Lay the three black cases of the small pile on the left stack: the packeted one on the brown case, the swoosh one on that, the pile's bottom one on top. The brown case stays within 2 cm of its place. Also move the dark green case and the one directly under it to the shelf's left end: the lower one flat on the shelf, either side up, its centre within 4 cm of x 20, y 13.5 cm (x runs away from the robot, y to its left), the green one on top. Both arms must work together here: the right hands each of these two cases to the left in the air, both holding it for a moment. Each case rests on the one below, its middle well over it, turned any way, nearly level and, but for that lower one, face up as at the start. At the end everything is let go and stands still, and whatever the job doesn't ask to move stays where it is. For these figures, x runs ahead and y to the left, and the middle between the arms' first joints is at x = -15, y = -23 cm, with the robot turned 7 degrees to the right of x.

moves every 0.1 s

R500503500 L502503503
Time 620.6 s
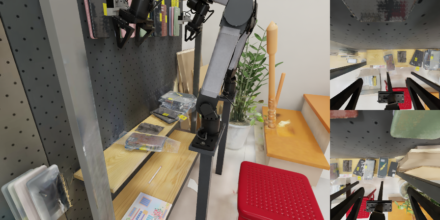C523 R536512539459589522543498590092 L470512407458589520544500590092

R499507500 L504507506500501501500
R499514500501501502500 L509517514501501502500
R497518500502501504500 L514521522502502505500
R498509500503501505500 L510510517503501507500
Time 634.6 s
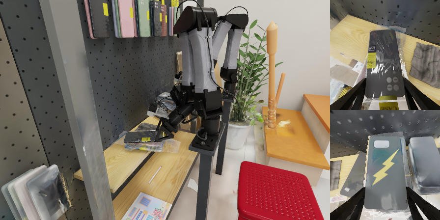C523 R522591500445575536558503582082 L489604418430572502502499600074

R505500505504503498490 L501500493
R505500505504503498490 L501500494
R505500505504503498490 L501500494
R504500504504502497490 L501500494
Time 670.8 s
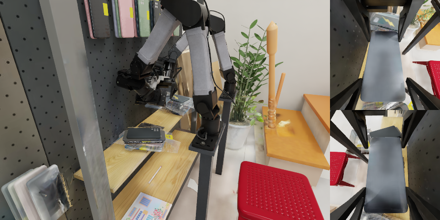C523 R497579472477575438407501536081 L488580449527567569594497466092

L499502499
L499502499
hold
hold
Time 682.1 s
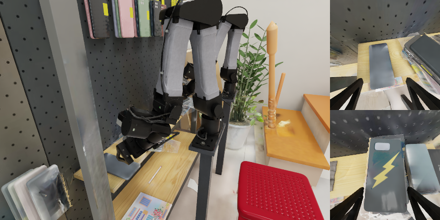C523 R523591502447575539558499581091 L467596379439567542557500582092

L500497500
hold
hold
hold
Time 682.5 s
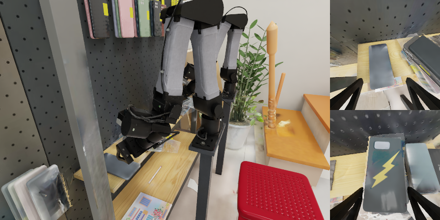C523 R523591502447575540558498581091 L467595379439567543558499582092

hold
hold
R498499500500500500492 L500498502500501500500
R499499500500500500492 L501497505500503500500
R499499500500500500484 L502494509500505500500
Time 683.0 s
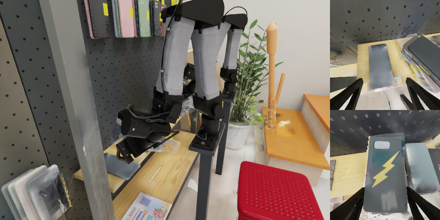C523 R523591502447575540558498581083 L467595379440567544558499581092

R498499500500500500484 L503492514500507501500
R497496500499500502484 L506489520500510500500
R496494499499500503492 L508488526500513500500
R500486497499500501492 L509487530500514499500
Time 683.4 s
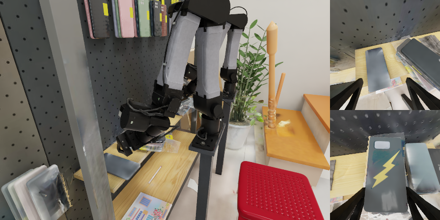C523 R523591502447575540558498581082 L468591384442566548565502576092

R504478496500500500492 L510487531500515499500
R504474494500498500490 L512486532500516499500
R503475494500497501490 L513486532500516499500
R501482494500492500490 L513487532501516498500
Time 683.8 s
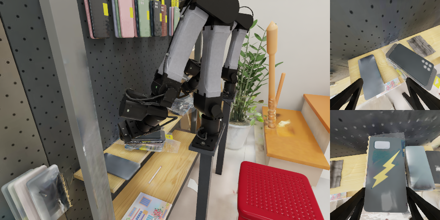C523 R524585500446575538556499583082 L470585393449566556576504564092

R497487492501486499490 L513488532501516498500
R491489488500479499490 L513489532501516498500
R488492485500474499490 L513489532500516498500
R486493483499471500490 L513490531500515498500
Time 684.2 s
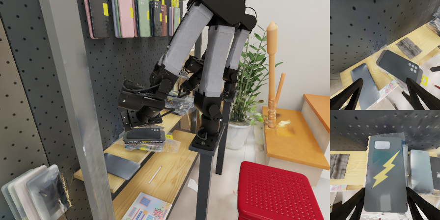C523 R523583497443577529542497591082 L472581403459566563586505551092

R483493481499470502490 L513490530500515499500
R483492479498468503490 L513491530500515499500
R482492478498468503490 L512492530500515499500
R481491478497467504490 L511492530500515499500
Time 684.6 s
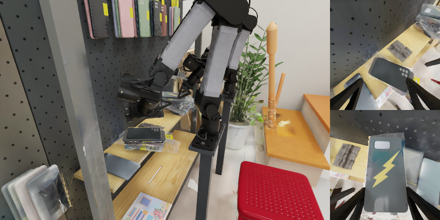C523 R520584493440579514518497598082 L475578412469566569593506536092

R480489477497467505490 L511492529500515499500
R478488476497466506490 L511493529501515499500
R476488475497466506490 L511493529501515500500
R473485474497466507490 L512495529501515500500
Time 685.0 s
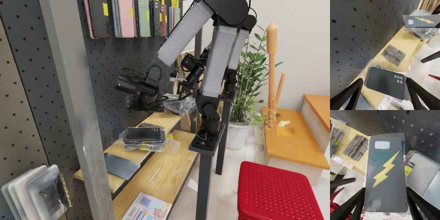C523 R518585490442581497491498600082 L477575421480565573598507521092

R471482474496466508490 L512497529500515499500
R471481474496465509490 L511498529500515499500
R473482475496465508490 L511500529500515498500
R476484475496465507490 L512503528500515497500
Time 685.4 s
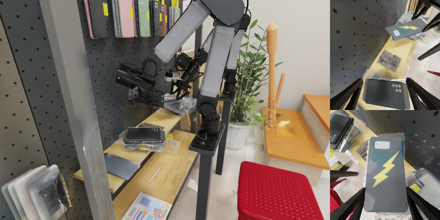C523 R511583485444580479464499593082 L480572430490564576599510505092

R479486475496466506490 L513504528499515497500
R483489476496466504490 L512504528499515497500
R486491477496466503490 L512504528499515498500
R487492478496466503490 L512505527500515498500
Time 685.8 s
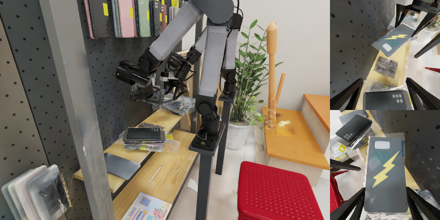C523 R504582480451580464440499580082 L482571439501564576599511489092

R489492479496467502490 L513505525500514497500
R495492483495474502490 L510506518499511497500
R497492483495475502490 L509506516499509497500
R498493484494476501490 L509506514499509497500
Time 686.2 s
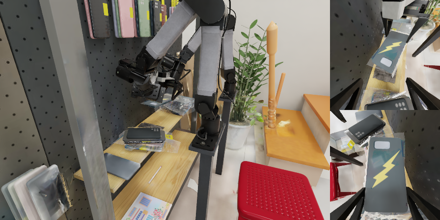C523 R500582476461580455423498564082 L483571445509564576597513478092

R496493485494478501490 L510507514499508496500
R496493486494479501490 L510507512499508496500
R499493487494481501490 L509507510499507496500
R499493488494482500490 L509507510498506496500
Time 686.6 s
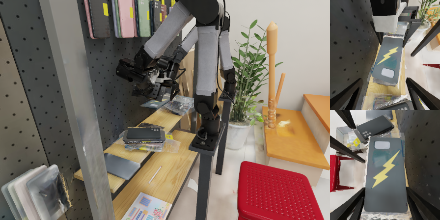C523 R497581474469580449414498551082 L484571448514564576595513472092

R501493489493485500490 L508507508498505496500
R501493489493486500490 L509507508498505496500
R501493489493486500490 L508508508498505496500
R502494490493488499490 L508508507498505496500
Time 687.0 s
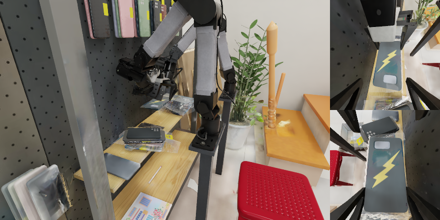C523 R495581473474580447409498541082 L485570451517564575594513468092

R503493491493491500490 L507509505498503496500
R505493492492494499490 L507508502498502496500
R505493492492495500490 L507509501498502496500
R504493493492496500490 L507509501498502496500
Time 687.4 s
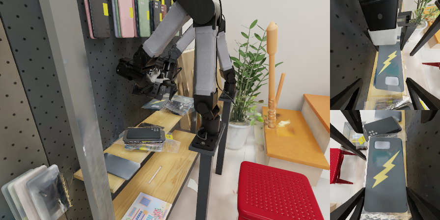C523 R496581472476580446408498538082 L485570451517564575593513467092

R503493493492496500490 L507509501498502496500
R503493494493497500490 L506507501499501496500
R501495495495498500490 L503504501
R500496497496499500490 L502501501
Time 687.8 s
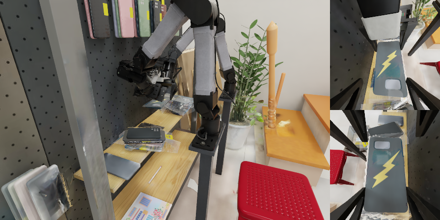C523 R497580471478578441407500536082 L487572451520564574593510465092

R500497498 L501501500
hold
hold
hold
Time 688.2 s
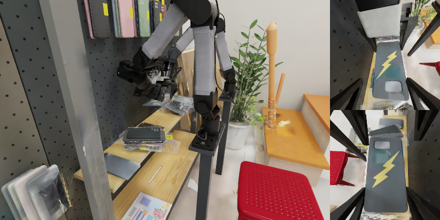C523 R497580471478576439406501535082 L487572452521564574593510465092

hold
L501503500499500499500
L502506500499500498500
L503510500498500497500
L504512499497500496500
L504513499497500496500
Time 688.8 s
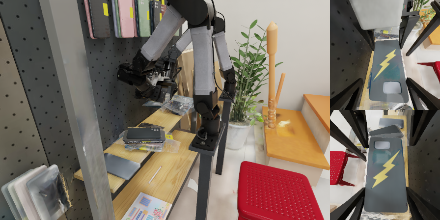C523 R497580471478576439406501535082 L488575451523565573593506465092

L503512498497500496500
L503511498497500496500
L503510498498500497500
L503509498498500497500
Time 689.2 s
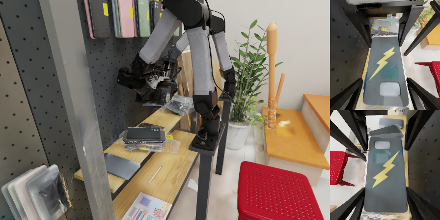C523 R497580471478576439406501535082 L489578451526565571593501464092

L503509498498500497500
L502507499498500497500
L501505499
hold
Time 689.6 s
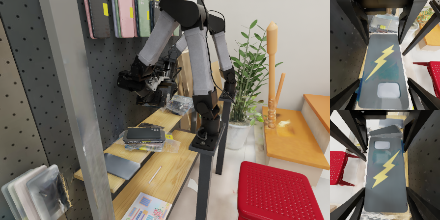C523 R497580471478576439406501535082 L489581451528566570593498465092

hold
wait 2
L500500500500500500492
L500500500500500500492
L500500500500500500484
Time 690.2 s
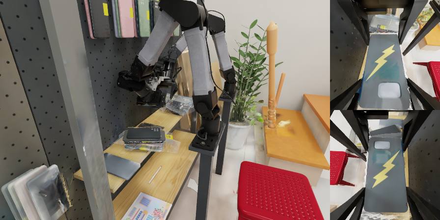C523 R497580471478576439406501535082 L489581451528566570593498465084

L500500500500500500484
L501500500500500500484
L501500500500500500492
L501500500500500500492
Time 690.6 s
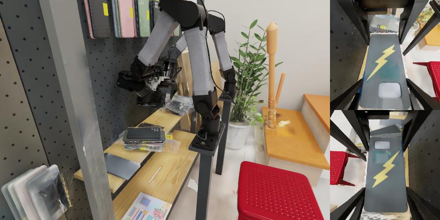C523 R497580471478576439406501535082 L489581451528566570593498464082

L501500500500500500492
hold
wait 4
R500501501501500500514
R500501501501500500511
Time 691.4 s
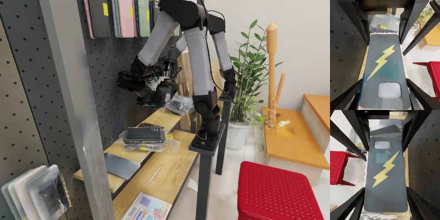C523 R497580471478577440406501535087 L489581451528566570593498464082

R500501501501500500509
hold
R500499498
R500499498
R500499498
R500499498
R501497501 L496500489500498500490
